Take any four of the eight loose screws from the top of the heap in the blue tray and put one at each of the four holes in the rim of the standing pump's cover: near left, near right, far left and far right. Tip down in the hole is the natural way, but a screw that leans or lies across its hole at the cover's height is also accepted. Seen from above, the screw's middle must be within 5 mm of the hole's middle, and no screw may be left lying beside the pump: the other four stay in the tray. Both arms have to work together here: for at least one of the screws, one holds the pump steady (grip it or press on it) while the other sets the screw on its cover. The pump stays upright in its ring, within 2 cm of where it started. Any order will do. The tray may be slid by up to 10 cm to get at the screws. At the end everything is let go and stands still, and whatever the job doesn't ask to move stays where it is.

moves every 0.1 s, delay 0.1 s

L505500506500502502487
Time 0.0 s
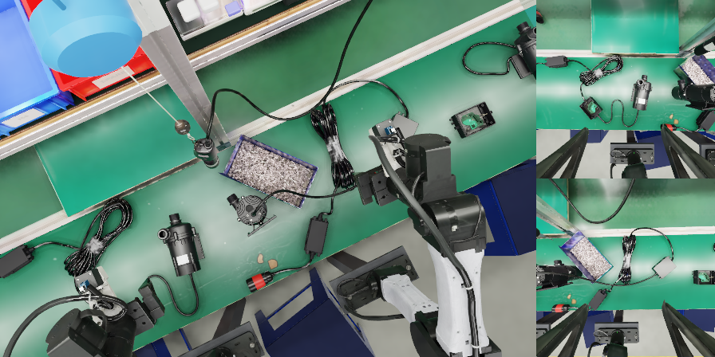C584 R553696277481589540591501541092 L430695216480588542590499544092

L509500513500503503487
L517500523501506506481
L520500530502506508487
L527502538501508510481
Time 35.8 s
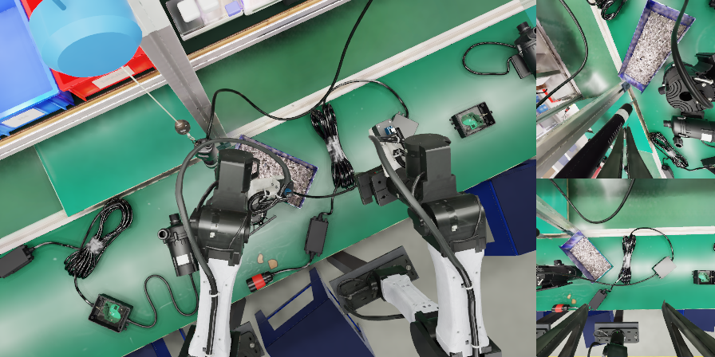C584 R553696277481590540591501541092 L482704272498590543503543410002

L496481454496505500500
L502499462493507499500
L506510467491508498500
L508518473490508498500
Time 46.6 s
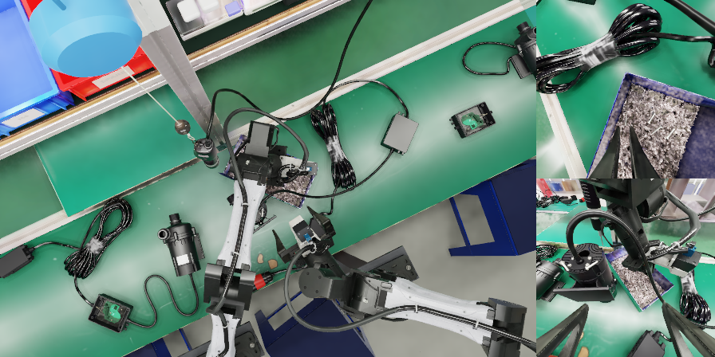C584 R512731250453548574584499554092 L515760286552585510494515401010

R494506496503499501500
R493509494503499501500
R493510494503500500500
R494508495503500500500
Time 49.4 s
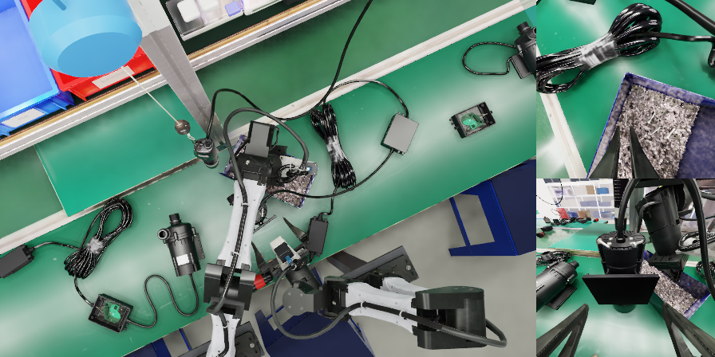C584 R498742243445529579582501557092 L515760286551585510494515401010

R499501502
hold
hold
hold
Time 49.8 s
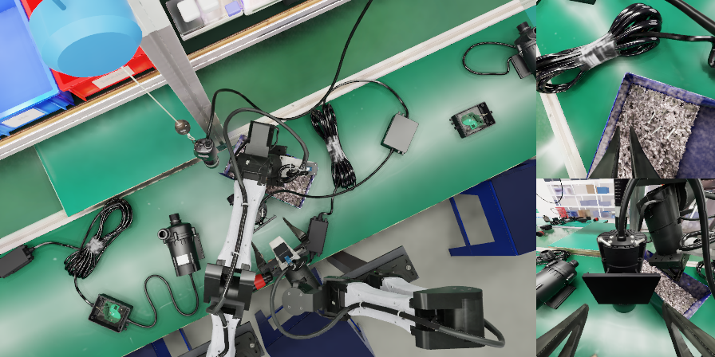C584 R498742243445529579582500557092 L515760286551585510494515401010

hold
hold
hold
hold
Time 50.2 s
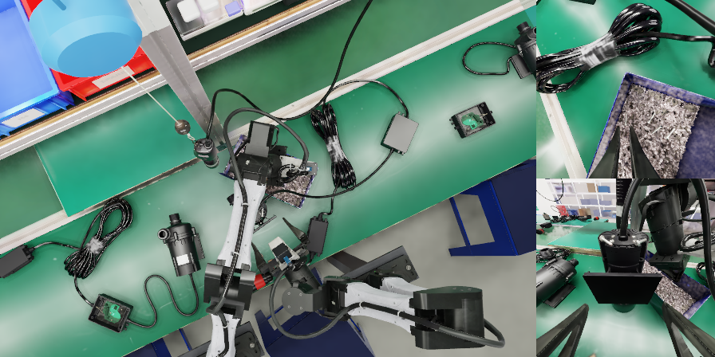C584 R498742243445529578582498558092 L515760286551585510494515401010

hold
hold
R497499502 L502504500
R495498503 L503508500501501500500
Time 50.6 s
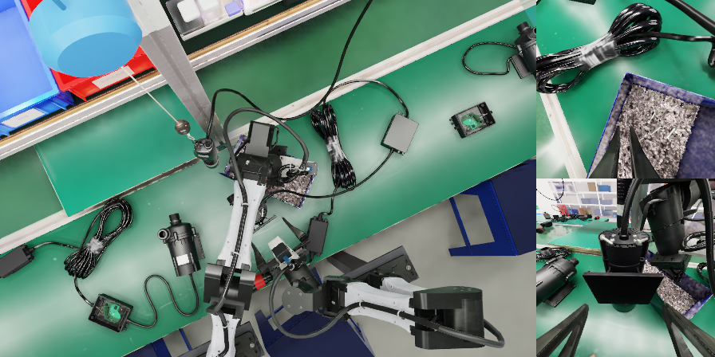C584 R498742243445530578581498558092 L515760286551585510494515401010

R491499507 L505514500
R488499510 L506520500
R487498511 L506522496
R486496509 L506522494497501500500
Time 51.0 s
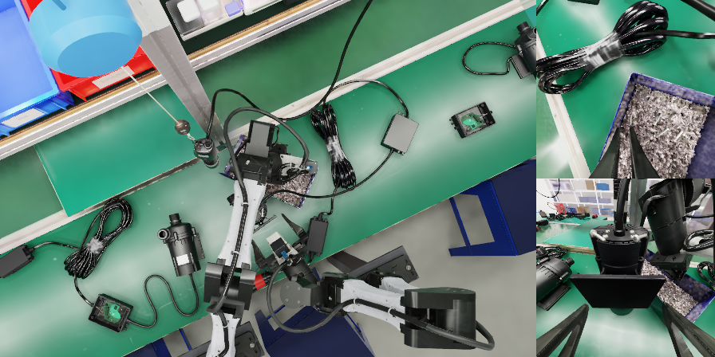C584 R497745246446531578582497557092 L516761288552585513494519402010

R488493505 L506518494
R491492503 L505513494
R493491503 L504511494
R493491503501501503500 L504510494
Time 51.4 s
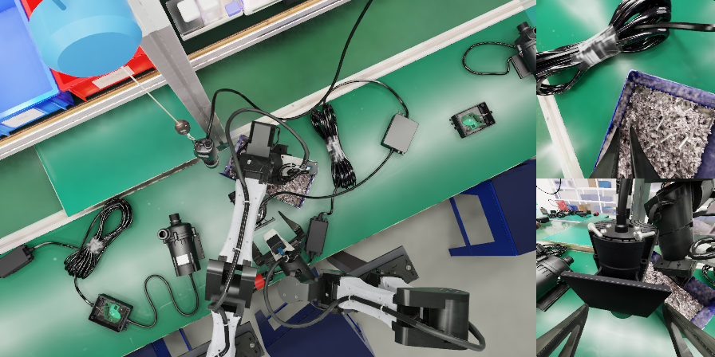C584 R496746247445532577581497559092 L516764288552585512494518402010

R493491503501501503500 L505510494
R495491502501501503500 L505509495
R498493502 L504507495
R499495502 L502505497
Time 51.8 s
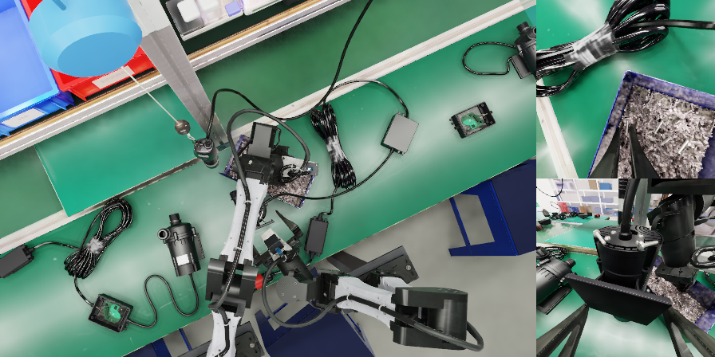C584 R494744248444531577580497559092 L517765287552585511493517402010

R500497501 L501503499
R500497501
R501498501
R501499501
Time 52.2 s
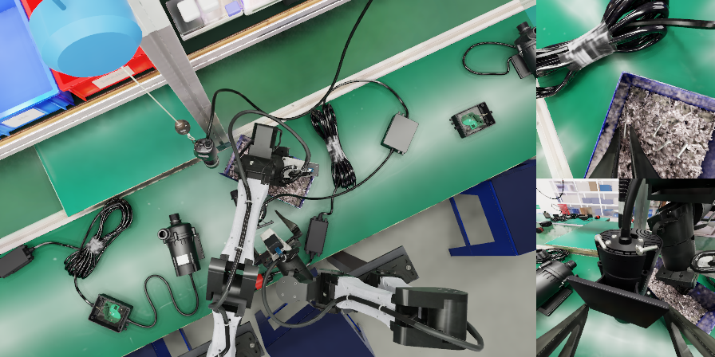C584 R494744248444530577581498559092 L517766286552585510493516402010

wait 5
R501500501500501500493 L500502500
R501500501500501500493 L499504500
R501500500500501500486 L499504500
R501501500500500500489 L499504499
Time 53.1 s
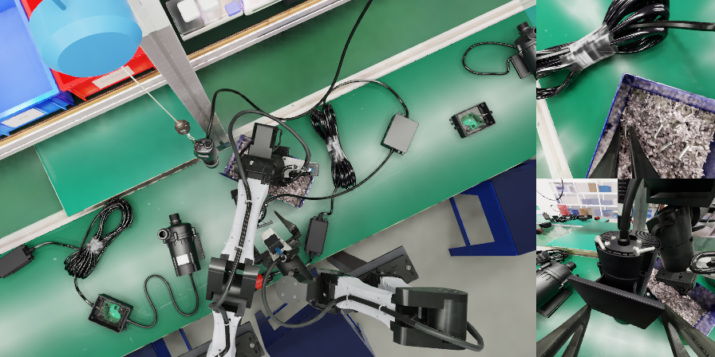C584 R494743248444529578581498559083 L518766287552584511493517402010

R501501500500500500494 L499504498
L498504498
L499504498
L498504498
L498504498
L498504498
L498504498499500501491
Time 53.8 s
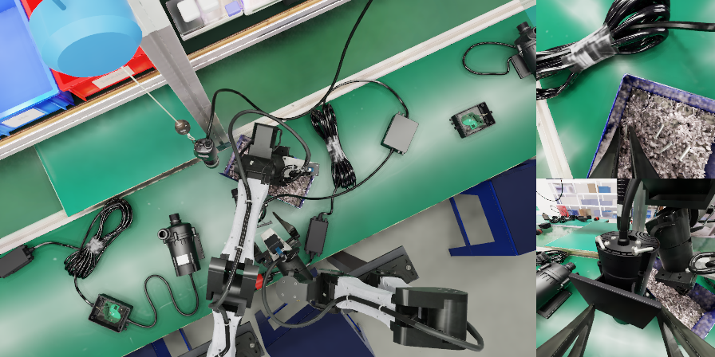C584 R494743248445529578581498558075 L518766287553584511493517402010

L498504498499500502491
L497504499
L497503499
R501502500 L498503499
L498503499
R501502500 L498503499
R501502500 L498503499
R501502500 L498503499
R501502500 L498502500
L498502500
L499502500
L499502501
L499502500
L498502501
L498502500
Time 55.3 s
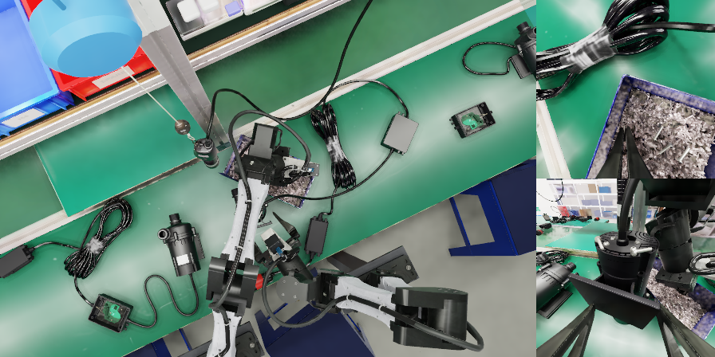C584 R494743248444529578581499558075 L518766287553584511493517402002

L499502500
L499502500
R500500499500500499517 L498501500
R501500499500500499517 L498499500
R501499497500500500509 L497496500
R501497495 L496494499
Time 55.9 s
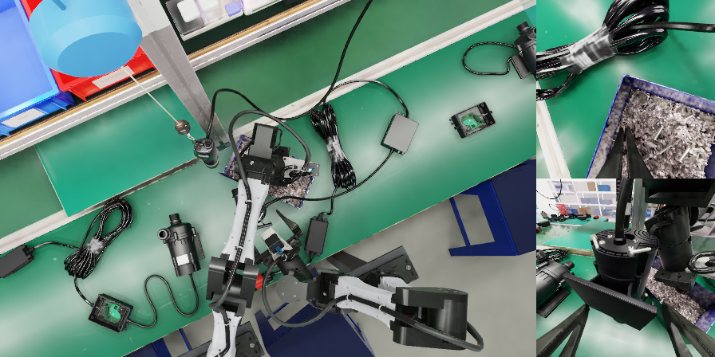C584 R494744248445530578581498558091 L518766287553584511493517402002

R503496492 L495491499
R504495491 L494487498
R502495490 L494484499
R501495489 L493480499
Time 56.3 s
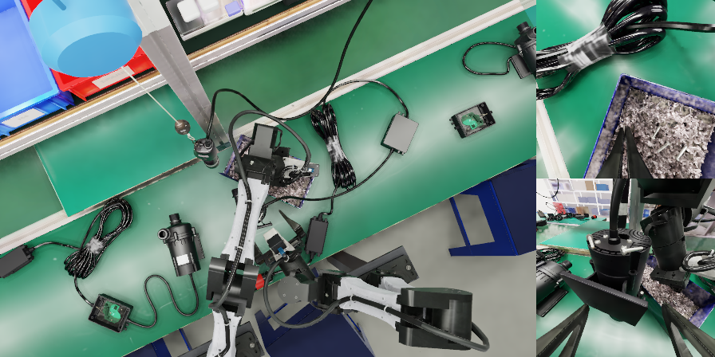C584 R496743248446530579582497557091 L518766286552585509493515401002

R501497490 L493477500
R501497491 L493473502503500499499
R500497492 L495473504504500498499
R499498493 L497473506505500498499
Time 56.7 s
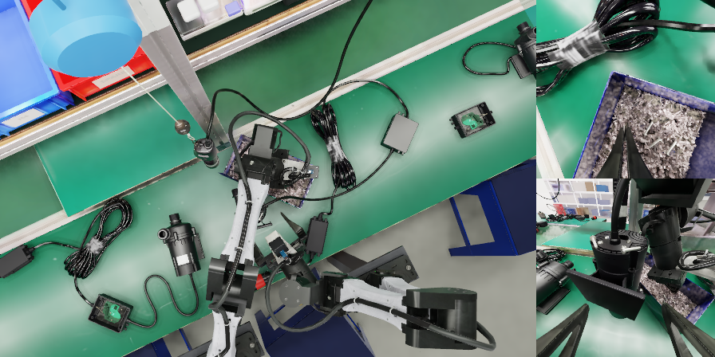C584 R497742247447529579582497557091 L517766284551586506493512401002

R498498494 L498473507506500498499
R498499494 L498473507506500498499
R498499494 L498473507506500498499
R498499495 L498473507506500498499
